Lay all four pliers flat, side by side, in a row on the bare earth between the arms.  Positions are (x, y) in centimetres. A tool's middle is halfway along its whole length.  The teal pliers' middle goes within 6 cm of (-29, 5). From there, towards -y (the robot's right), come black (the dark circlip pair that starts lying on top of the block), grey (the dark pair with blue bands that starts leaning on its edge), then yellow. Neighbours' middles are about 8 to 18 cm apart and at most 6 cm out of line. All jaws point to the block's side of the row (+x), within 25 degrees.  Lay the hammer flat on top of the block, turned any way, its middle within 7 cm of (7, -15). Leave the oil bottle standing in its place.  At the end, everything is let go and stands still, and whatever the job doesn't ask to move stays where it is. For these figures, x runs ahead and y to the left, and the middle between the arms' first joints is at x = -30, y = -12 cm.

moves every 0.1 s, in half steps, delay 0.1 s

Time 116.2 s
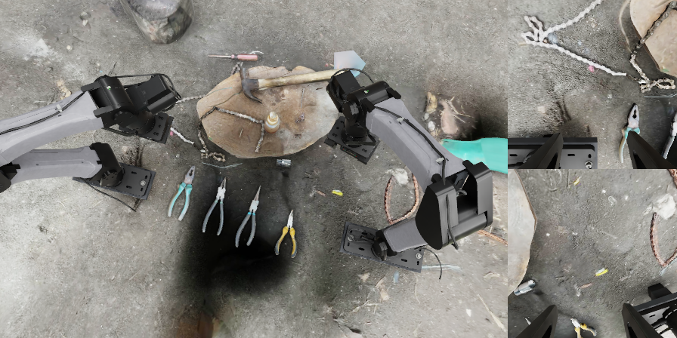C577 R560723309509599491585487449064 L436720326503599514597500475063

R489490498532476515500
R481486498532476515500
R475486498532476515500
R476490485530474514500
R475484491530478514500
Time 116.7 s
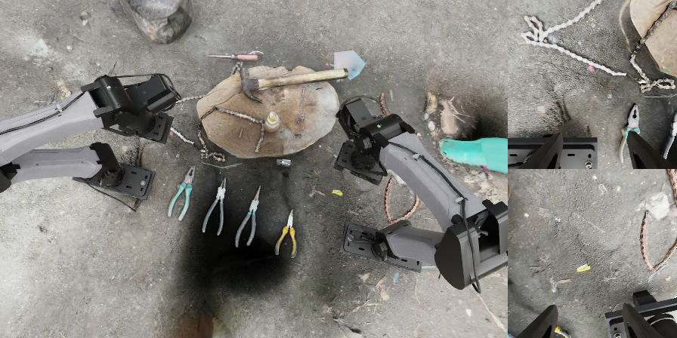C577 R565726297509600498592491462064 L436720326503599514597500475063

R472484504528482514500
R474484510526486514500
R474484512524486515500
R475484514524488513500
R473482515524488513500
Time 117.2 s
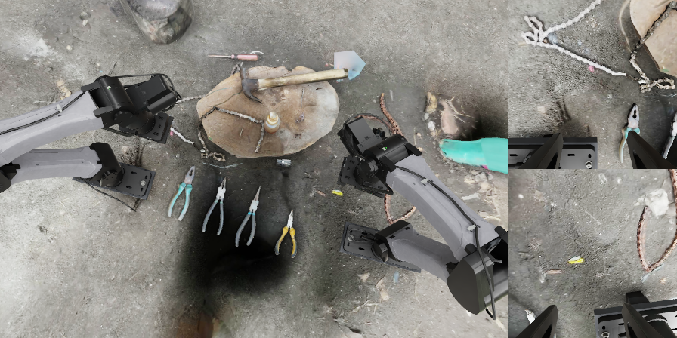C577 R566726292509600502595492469064 L436720326503599514597500475063

R474482512522490513500
R476482512522490513500
R478484509520490514500
R477484514519492512500
R475484516517492512500
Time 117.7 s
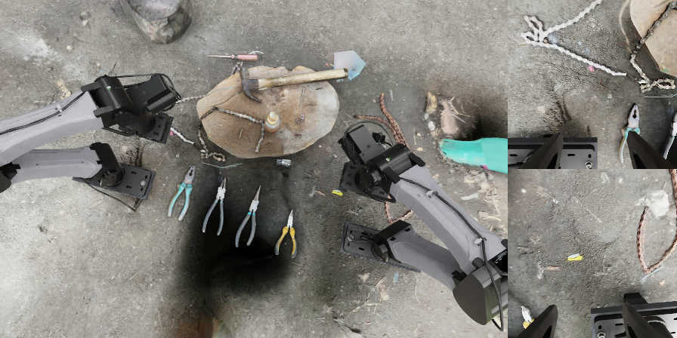C577 R566726290508600505596494472064 L436720326503599514597500475063

R474484520517494512500
R474484520515496513500
R474484520515496513500
R474484520515496513500
R474484520515496513500
R474484520515496513500
R476486522515496511500
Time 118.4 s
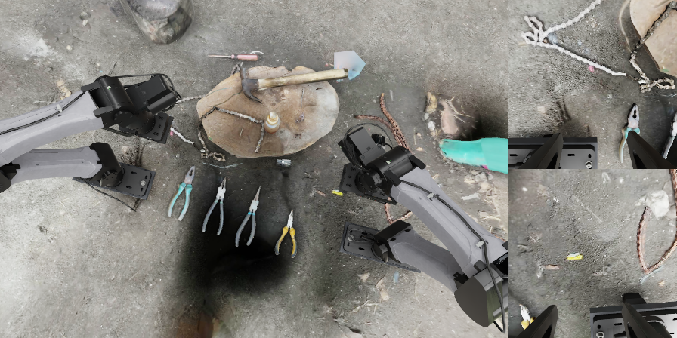C577 R566725289508600506596494474064 L436720326503599514597500475063

R478488522513498511500
R482492519510498508500
R484492518508500508500
R485492516508500506500
R485492516508500506500
R485492516508500506500
R485492516508500506500
R485492516508500506500
R487492515508500506500
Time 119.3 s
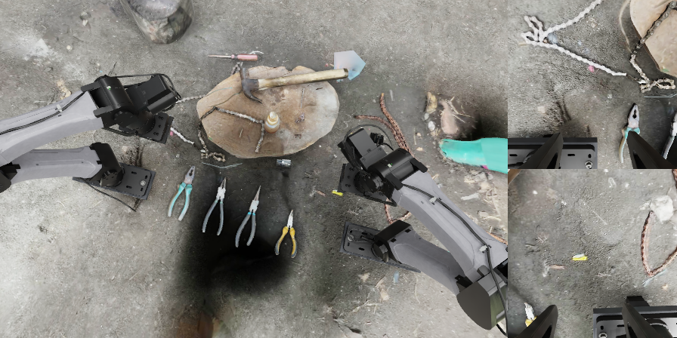C577 R565725290506599510597497475064 L436720326503599514597500475063

R489494513506500507500
R492494510505500505500
R494494508
R495496505
R495496505
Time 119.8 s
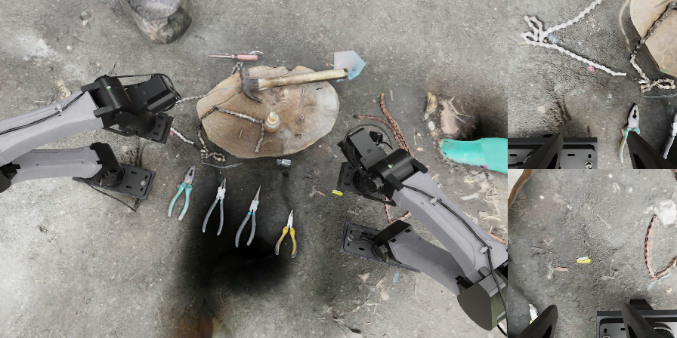C577 R564724291504599512597499475064 L436720326503599514597500475063

R495496505
R495496505
R495496505
R497496505
R497496503
R497496503
R497496503
R497496503
R497496503
R497496503
R497496503
R497498503
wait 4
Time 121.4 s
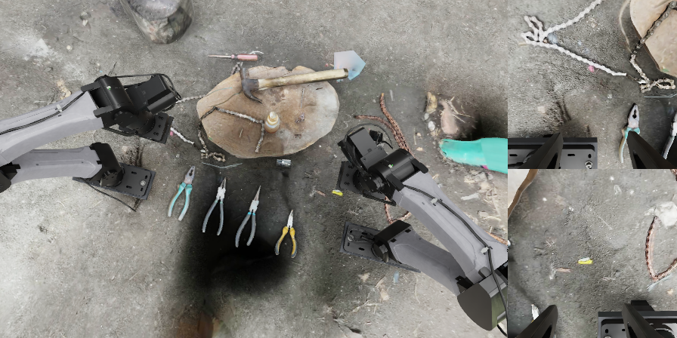C577 R563724292503599513597500475064 L436720326503599514597500475063

hold
hold
hold
hold
hold
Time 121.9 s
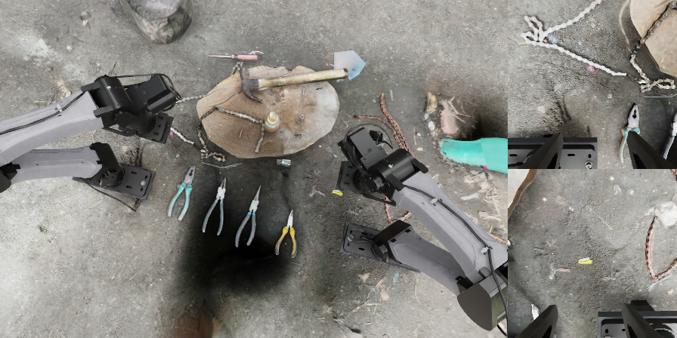C577 R563724292503599513597500475064 L436720326503599514597500475063

done
